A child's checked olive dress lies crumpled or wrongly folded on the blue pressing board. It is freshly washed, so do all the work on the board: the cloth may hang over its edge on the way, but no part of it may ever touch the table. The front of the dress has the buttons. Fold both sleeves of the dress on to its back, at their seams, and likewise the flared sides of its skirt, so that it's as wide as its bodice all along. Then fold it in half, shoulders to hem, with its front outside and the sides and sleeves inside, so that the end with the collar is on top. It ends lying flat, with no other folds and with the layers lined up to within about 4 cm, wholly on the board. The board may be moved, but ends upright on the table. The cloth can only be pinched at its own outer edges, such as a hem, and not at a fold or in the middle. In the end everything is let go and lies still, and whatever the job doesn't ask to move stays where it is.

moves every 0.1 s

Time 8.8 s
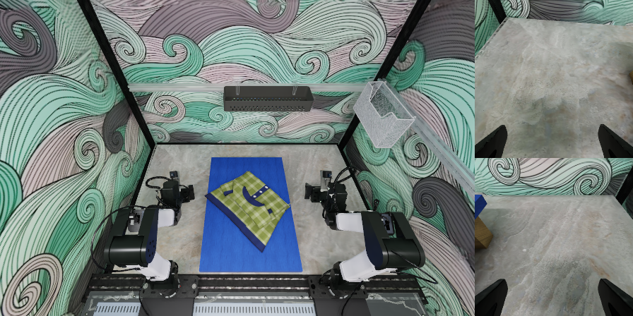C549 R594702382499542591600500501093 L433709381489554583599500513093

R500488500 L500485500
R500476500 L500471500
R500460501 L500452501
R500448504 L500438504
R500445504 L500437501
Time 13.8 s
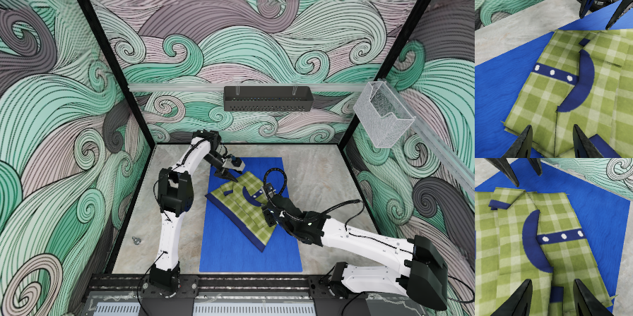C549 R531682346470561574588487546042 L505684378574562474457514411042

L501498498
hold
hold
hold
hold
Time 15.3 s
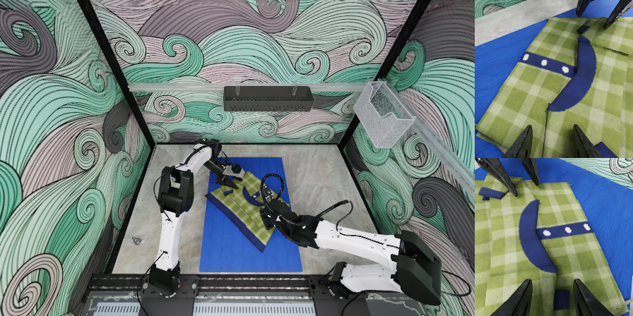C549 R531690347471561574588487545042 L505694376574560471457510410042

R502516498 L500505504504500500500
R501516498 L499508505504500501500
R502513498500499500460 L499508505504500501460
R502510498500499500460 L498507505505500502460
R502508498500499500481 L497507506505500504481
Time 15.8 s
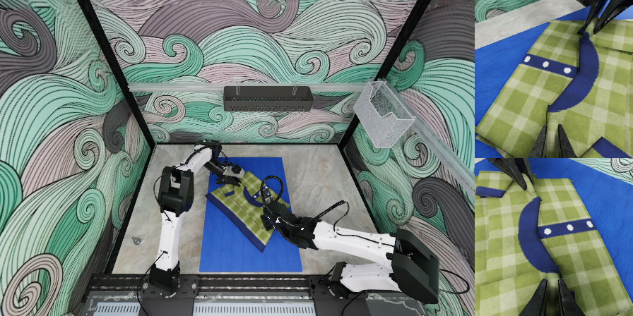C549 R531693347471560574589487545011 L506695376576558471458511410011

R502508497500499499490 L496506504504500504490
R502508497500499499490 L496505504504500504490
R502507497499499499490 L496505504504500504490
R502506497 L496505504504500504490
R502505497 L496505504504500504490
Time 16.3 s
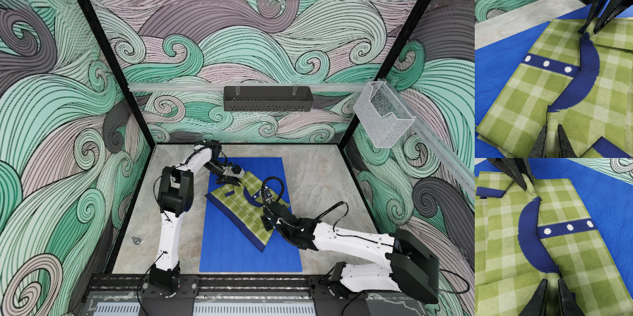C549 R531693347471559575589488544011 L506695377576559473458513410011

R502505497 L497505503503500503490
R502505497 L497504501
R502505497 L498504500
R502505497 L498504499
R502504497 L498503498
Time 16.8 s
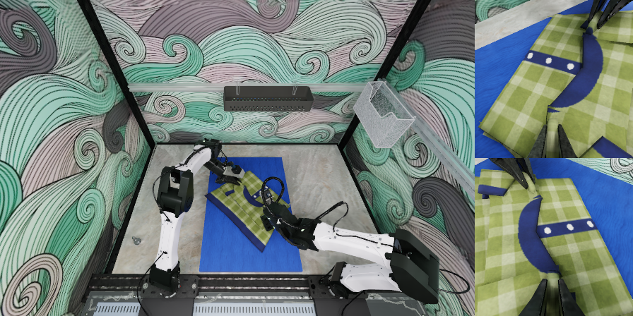C549 R531693347471559575589488544011 L505695378576560474457516411011

R502504497 L498503498
R502504498 L498503498
R502504498 L498503498
R502504498 L499503498
R502504498 L499503498
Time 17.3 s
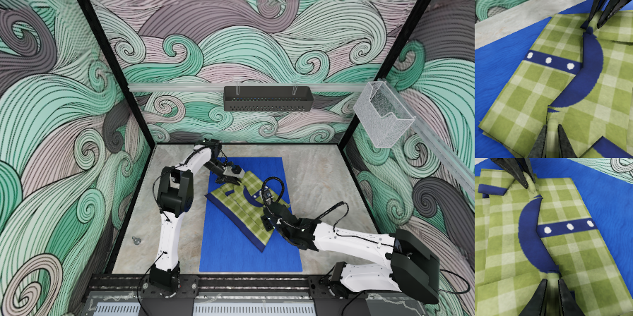C549 R531693347470559575589488545011 L505695378575560474457516411011

R502504498 L499503498
R502504499 L499503498
R502503499 L499502498
R501503499 L499502499
R501502500 L499502499
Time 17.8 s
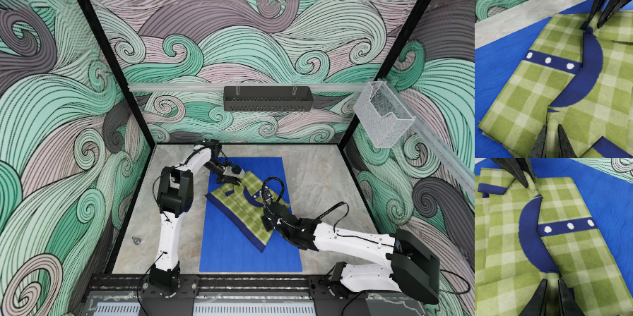C549 R531693347470560575589488545011 L505695378575560474457515411011

R501503500 L499502499
R501502500 L499502499
R501502500 L499502499
R501502500 L499502499
R501502500 L499502500
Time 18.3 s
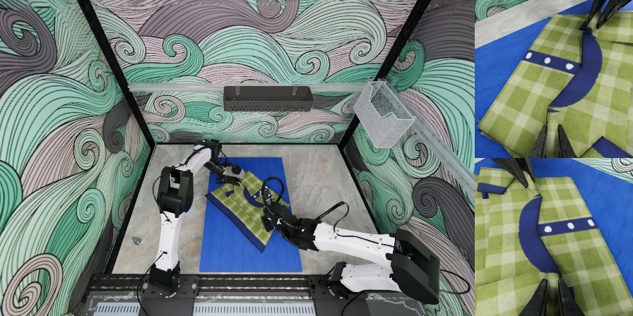C549 R531693347470560575588488545011 L505695377575560474457515411011

R500502499 L499502500
R500502499 L500502500
R500502499
hold
L500502502
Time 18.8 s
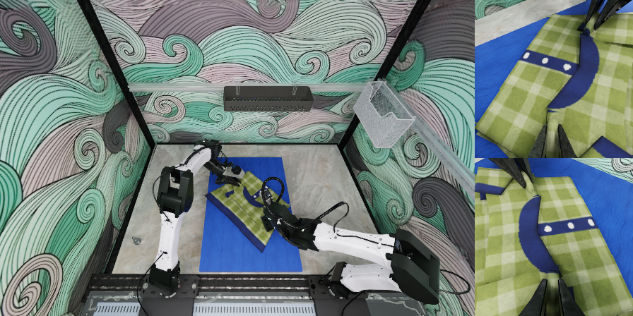C549 R531694347470560575588488545011 L505695377575561473457513411011

L500502503
L501501503
L501501503
L501501503
L501501503
R503492502504497498490 L500491502503501496490
R505483504508493498490 L499481500504501493490
R508470507513488497490 L497467497506501488490
R509458510517484497490 L496454495507500483490
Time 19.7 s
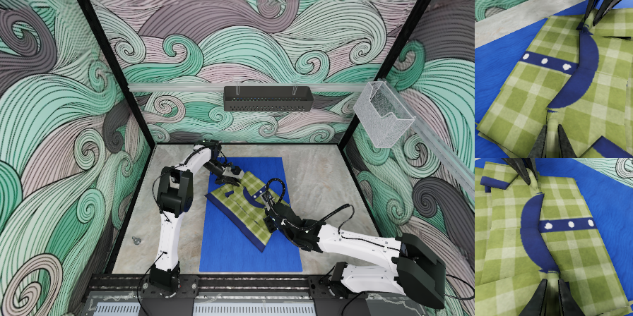C549 R533693346467560573584482552011 L504695376575560473456515411011

R507445513520482498490 L495441493509499480490
R501432516524480501490 L498428493510497477490
R495420517526478505490 L502414493513496474490
R491430515523483506490 L506420494512497476490
R490425515523483507490 L505418494512496476490
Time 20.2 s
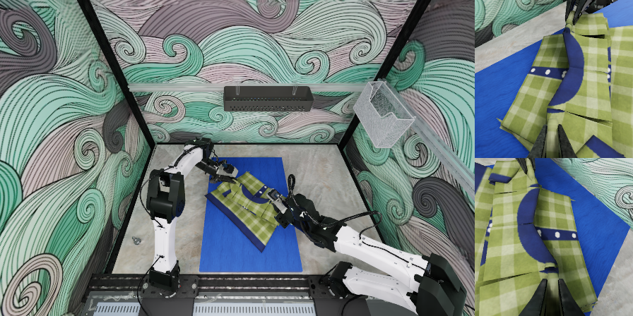C549 R538685348455555570568470567011 L501684374582554480461526412011

R490412514526482508490 L503414491512494476490
R491414515524486510490 L502426491509495479490
R490421512523491512490 L503434494508497481490
R490418509523488511490 L503426492509497480490
R493427510521492510490 L503437492507498482490
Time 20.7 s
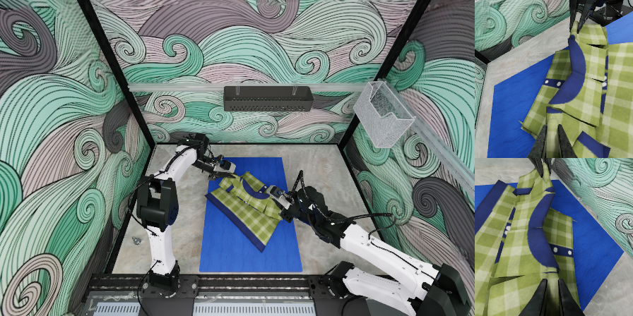C549 R538676349444550566557464574011 L500674373587548489469534411011

R495428511520495511490 L503440491507499483490
R494414508524492511490 L502425486510497482490
R495421508522494511490 L502433486508498483490
R496424509521496511490 L502438486508499484490
R497414506524493511490 L500425484511498483490
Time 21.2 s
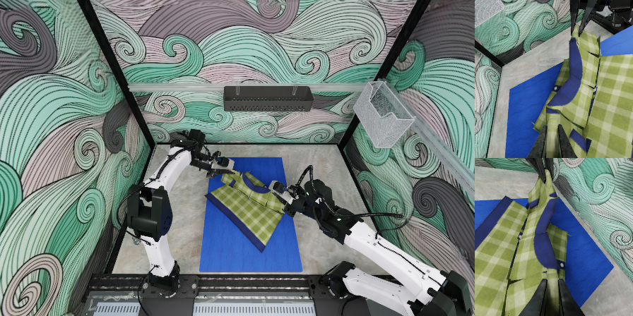C549 R537668350438545565552461576011 L500665372589545496475540412011

R498421506522495511490 L500436485508500484490
R499424507521497511490 L501441485507501485490
R498415502524495511490 L500429479511500485490
R499422502522496510490 L501436480510500485490
R500424504522498511490 L501439480510501486490
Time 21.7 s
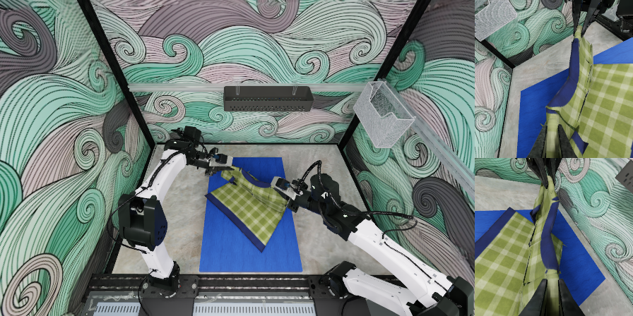C549 R536658350433539562546457577011 L499655370591542504483545412011

R500414500524496511490 L499428475512500486490
R501422500522497511490 L500440479510501487490
R502424502522498511490 L500446479509502488490
R502417495525497511490 L498436471512500488490
R502424495523498510490 L499444474510501489490
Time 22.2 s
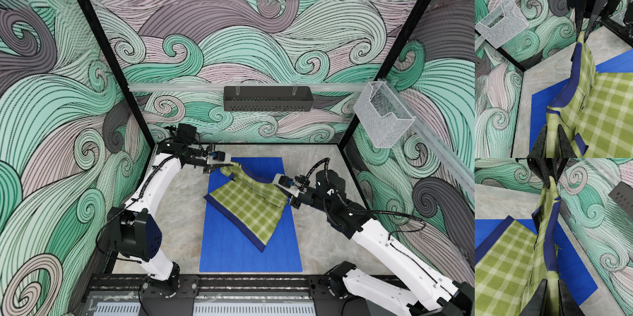C549 R536651349429535561543453577011 L498646368592538510489550414011

R502425496523499511490 L499449476510502489490
R503415492525498511490 L499437470514501489490
R503422493523499511490 L499446473512501490490
R503425495522499511490 L500451474511502491490
R504418487525499512490 L499440465514501490490
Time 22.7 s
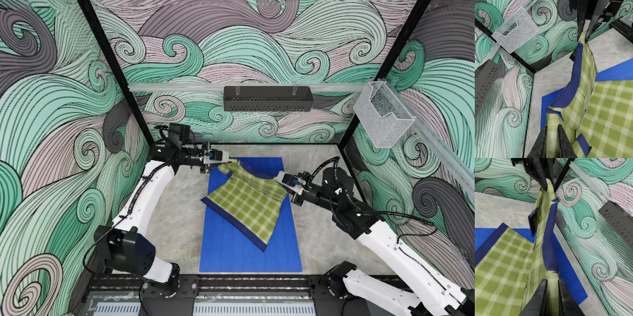C549 R536643347426529561541448575011 L496637364592534518495556418011

R504424488524500511490 L500449469512502491490
R504426490523500511490 L500454471511503492490
R505416484526500512490 L501442462515502491490
R505423488523501511490 L502450466512503492490
R506427489522501511490 L502453468512504492490
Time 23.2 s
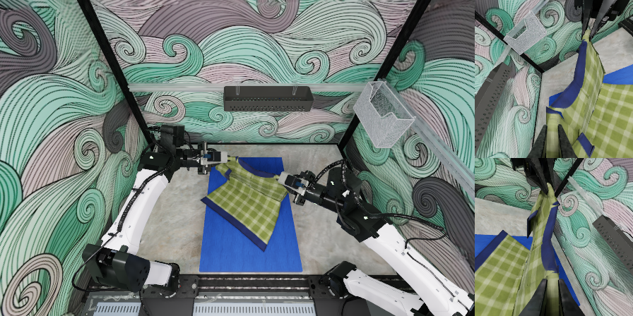C549 R535635344423523560539442572011 L495629360591532526501561421011

R508418483525502512490 L501443460515502492490
R507425485523502512490 L502451465513503492490
R508427487522502512490 L502454466512504492490
R510418483525502513490 L500444458516502492490
R510423486523503512490 L501452464513503493490
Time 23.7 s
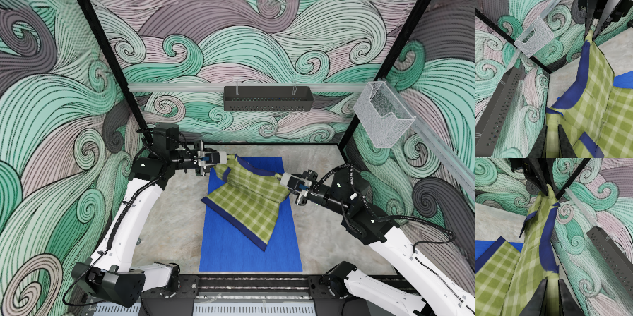C549 R534628341422517560538437568011 L495622355590529533506566426011

R510426487522503512490 L501456466512504493490
R512418480525503513490 L499444458517502493490
R512425483522504512490 L501449462515503493490
R513428484521503513490 L501450463515505493490
R515419480524504514490 L498439454519502492490
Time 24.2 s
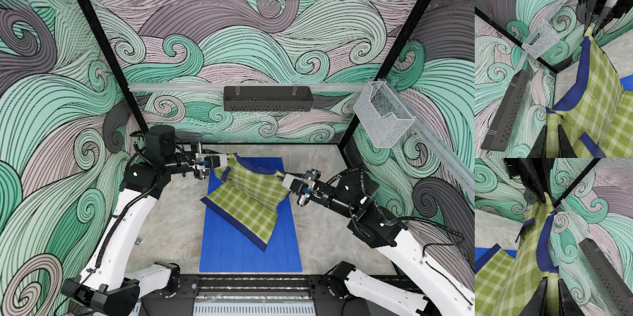C549 R533621337420512559537432563011 L494615350589526538509571430011

R515426482522504513490 L499446459517503493490
R514428484521504513490 L499451461515504493490
R517419479524506514490 L497441454519502492490
R517425481522505513490 L499449459516503493490
R517429483520505514490 L499453461515504493490
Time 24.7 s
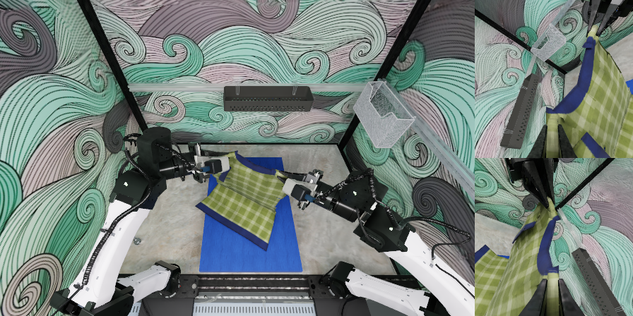C549 R531613332419506558535426557011 L495607344587522544512578438011

R521421480523507514490 L495443453519501492490
R520427482521506514490 L496450457517502493490
R520428484520505515490 L496453460515504493490
R523422481522507515490 L492445454519500493490
R522427482520507515490 L494454458516502493490
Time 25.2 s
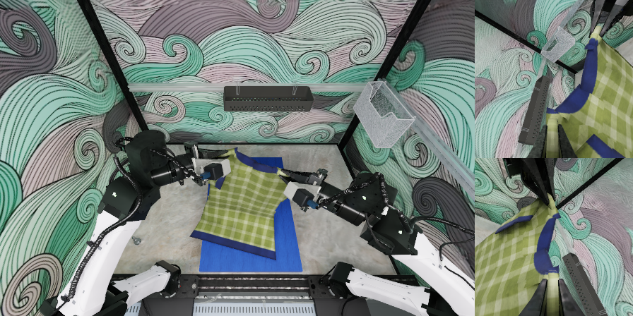C549 R530607327419502559533419549011 L496600338585517550515584447011

R522429483518506516490 L494458461515503493490
R525423482520508516490 L488449455519499493490
R524429484518508516490 L491453459517501494490
R525431485517506517490 L490456462516503493490
R529427482518508517490 L484451459518499492490
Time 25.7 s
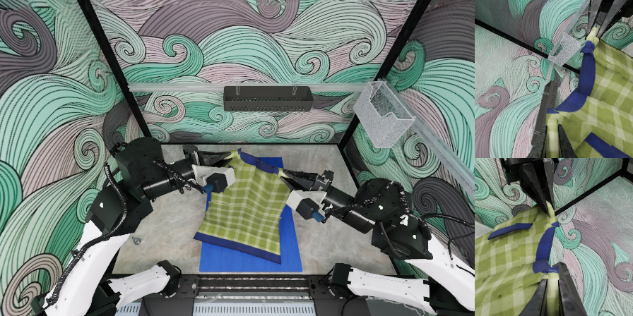C549 R530599322419496558532414540011 L497593332583512554516588456011

R528432484516508518490 L487458461516500493490
R528433485514506519490 L487460463514502493490
R531428484516509519490 L479452461517497492490
R531430487514508519490 L481456464515499492490
R531432488512506520490 L482458467513502491490
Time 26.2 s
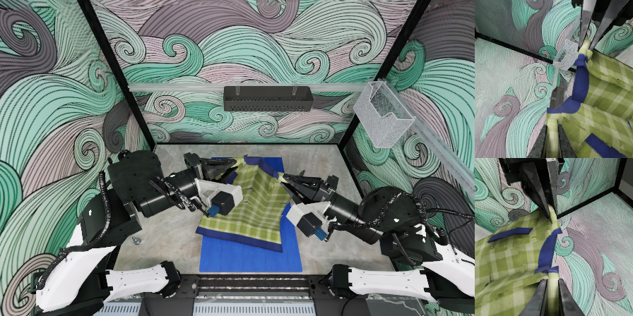C549 R528594314417492556529409531011 L500587322584507554514593466011

R535432488511509521490 L474459472513496490490
R533437489510508521490 L478464472511499491490
R533432480511507522490 L478458461513500490490
R536436493508509523490 L470460478510496489490
R537437495506508523490 L471461478509498488490
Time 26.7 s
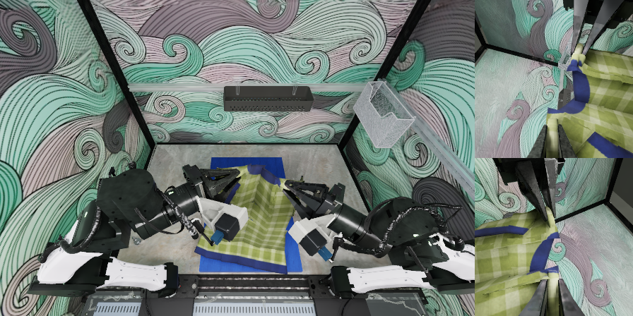C549 R527590307417487555528406521011 L502584312583504556511596476011

R538439495504509523490 L468462484507495487490
R537439489503508523490 L470462477506497487490
R536441487503506523490 L471461476505499486490
R539444497500509523490 L468463488503496486490
R540448507498510522490 L468466501501495485490
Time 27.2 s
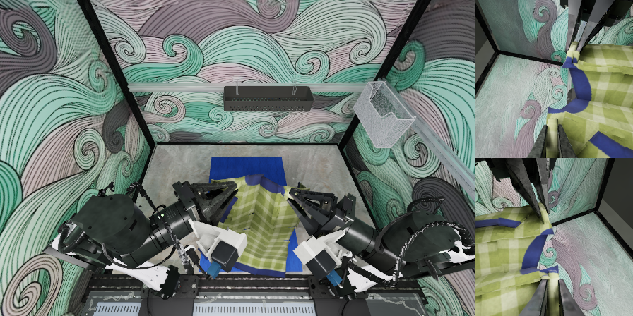C549 R527585299417481553530406513011 L500580302581498558512598486011

R538452508496509521490 L471469502499497486490
R536456509496508520490 L474472501498499487490
R534458506495506520490 L477473496498502487490
R534459506495505520490 L478474496498503487490
R533461507494505519490 L480476497498503488490
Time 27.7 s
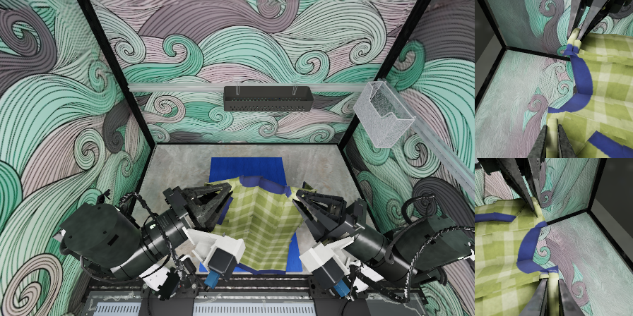C549 R529581296419477554533406509011 L498578299578495562514599491011

R531464507494505518490 L479476498497503488490
R530466510493505518490 L479476502496504488490
R530468513492505518490 L480477505496504488490
R530469515492505518490 L481478507496505488490
R530469515491503518490 L482479505496506489490
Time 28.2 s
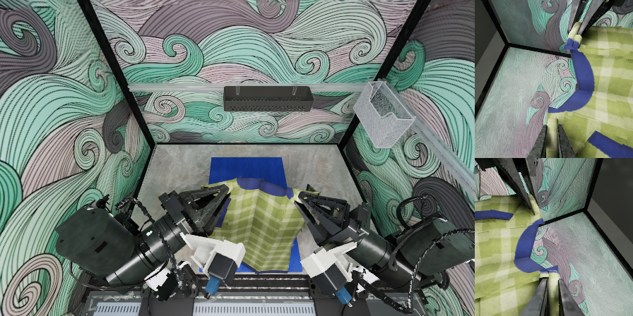C549 R529580295421475556534406506011 L497577298575493565515599492011

R530469514491503517490 L483480505496507489490
R530470514491502517490 L483480505496508489490
R527471513492502516490 L487482503497507490490
R523474511493501515490 L490485502497506492490
R519479508495501512490 L496489499498505495490
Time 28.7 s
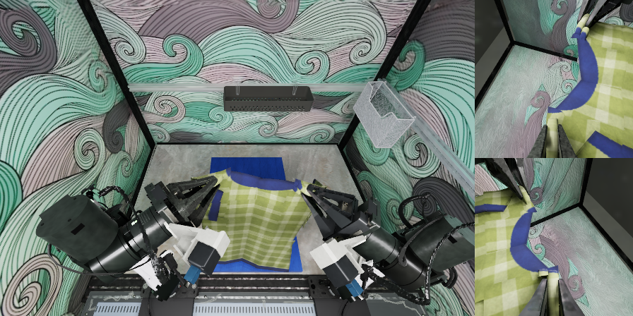C549 R533576297424471558542410510011 L492572300577489563524596488011

R513485506496500509490 L501494497500504498490
R505492502498500505490 L507501494501503501490
R501497500 L508505494
R497501499 L506505496
R496503498 L503505499
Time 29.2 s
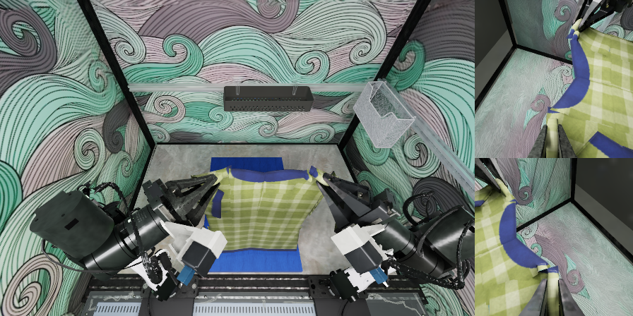C549 R538572299427467560550414513011 L493571299579488560525596487011

R495504498 L500504500
R495504498 L499503501
R495504498 L499502501
R495504498 L499502501
R496503498 L498501502
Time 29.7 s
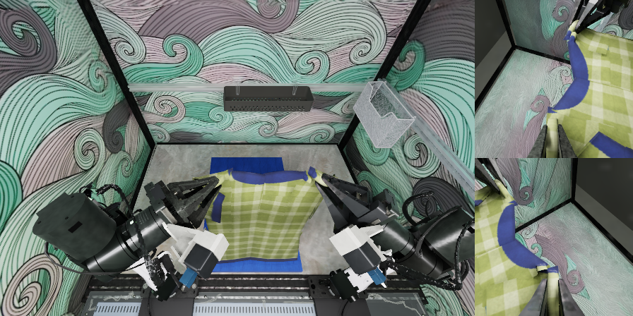C549 R537572298427467560549414513011 L493572299579488560524596487011

R497503498 L498500502
R498502498 L498500502
R499502499 L498499502
L498499502
hold
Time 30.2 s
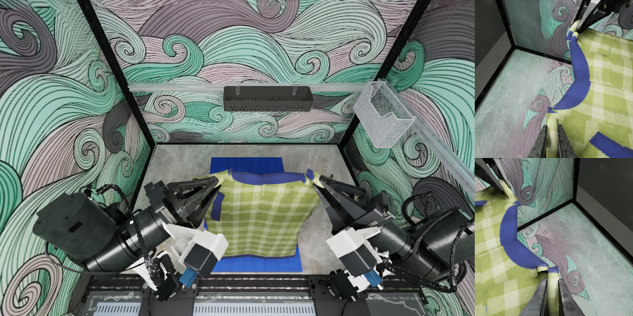C549 R537573298426468560548413512011 L493572299579489560524596487011

hold
hold
hold
hold
hold
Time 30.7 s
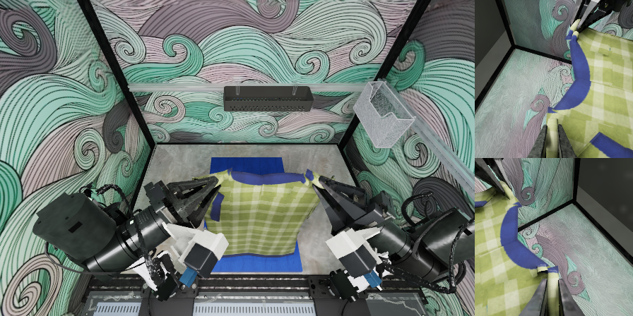C549 R536573298426468559548413512011 L493572299579489560524596487011

hold
hold
hold
hold
hold
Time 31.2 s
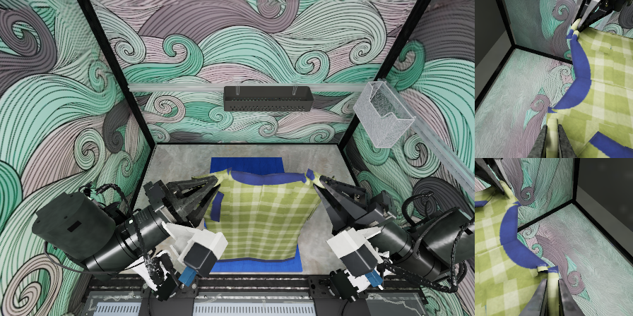C549 R537573298426468559548413512011 L493572299579489560524596487011

hold
hold
hold
hold
hold
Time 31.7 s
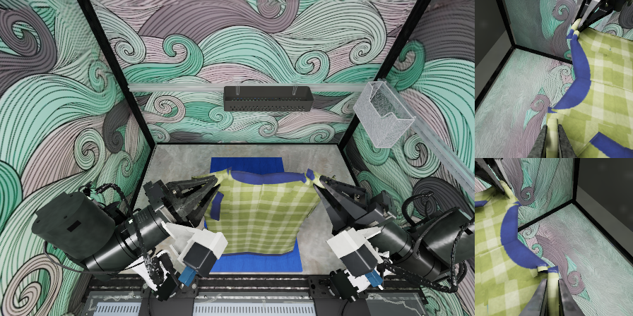C549 R537573298426468559548413512011 L493572299579489560524596487011

hold
hold
hold
hold
hold
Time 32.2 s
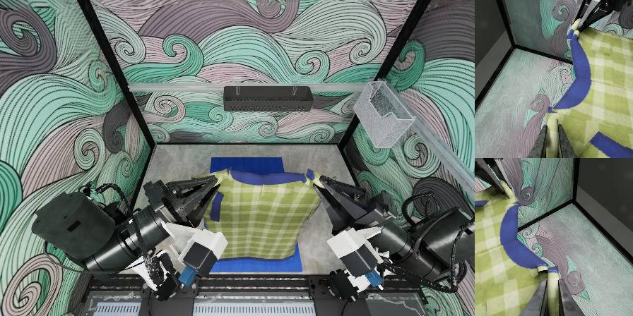C549 R537573298426468559548413512011 L493572299579489560524596487011

hold
hold
hold
hold
hold
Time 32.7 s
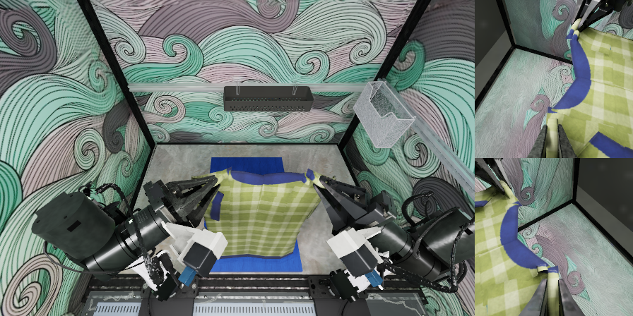C549 R537573298426468559548413512011 L493572299579489560524596487011

hold
hold
hold
hold
hold
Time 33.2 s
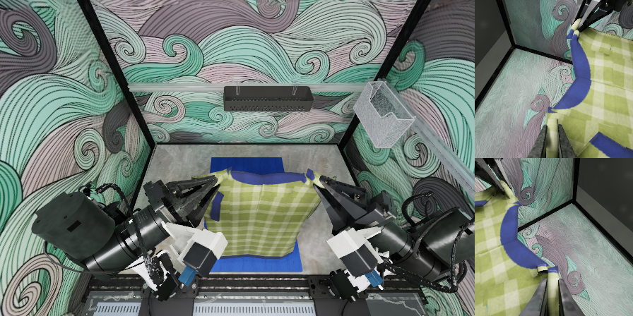C549 R537573298426468559548413512011 L493572299579489560524596487011

hold
hold
hold
hold
hold
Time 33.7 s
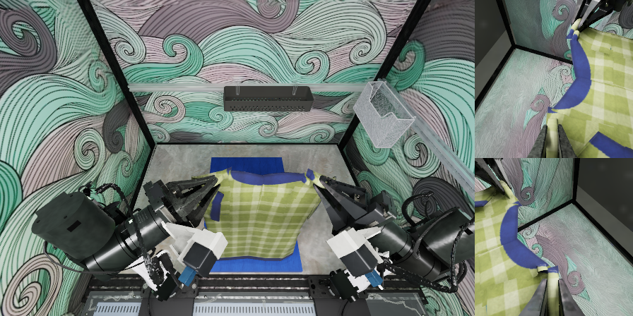C549 R537573298426468559548413512011 L493572299579489560524596487011

hold
hold
hold
hold
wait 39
R498504502499500492490 L500505501
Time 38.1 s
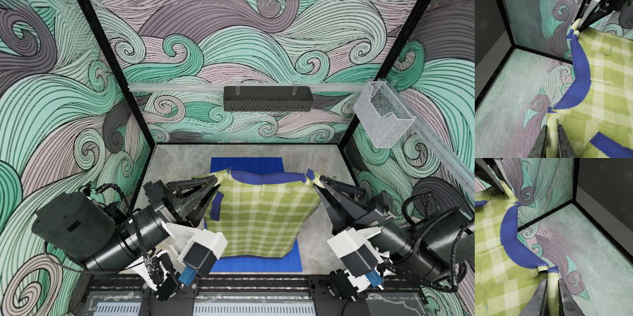C549 R537573298426468559548413512011 L493572299579489560524596487011

R496508503499500484490 L500509503
R495513508497500480490 L500515507499501500490
R494521512495500478490 L502519510497501500490
R492530516493498481490 L504521512494504500490
R490534515492495485490 L507523512492506501490
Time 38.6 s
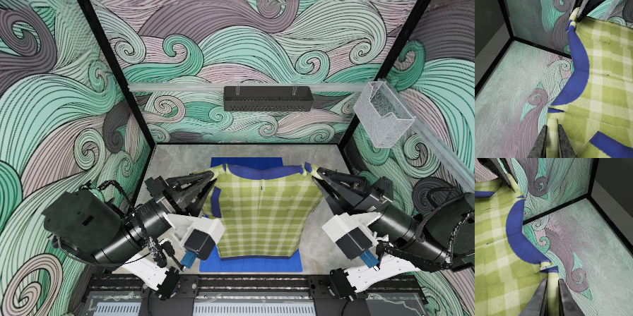C549 R537574304423484562533407516011 L490576305576490564526595484011

R491536516489493489490 L508525513490508501490
R492532515487491493490 L509526513488511501490
R495528516485490497490 L508526514485513500490
R495525516483489500490 L510527513484514500490
R495526517482488501490 L513530511482517500490
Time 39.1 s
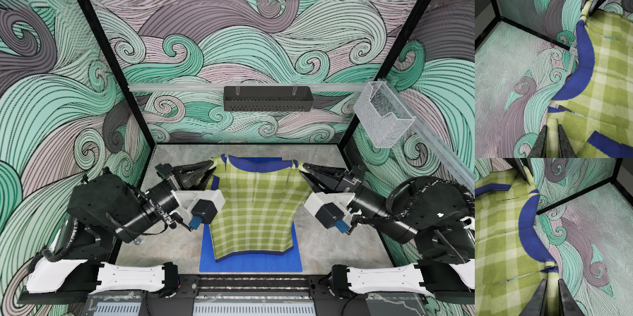C549 R537585316423498563527409530011 L488584318574499568528592472011

R492529517480487501490 L516532511481518499490
R490534518479486500490 L517536514479518499490
R490534519479486500490 L518537515479519499490
R488529512483487500490 L517529509483517499490
R486529512483488499490 L514530509483516499490
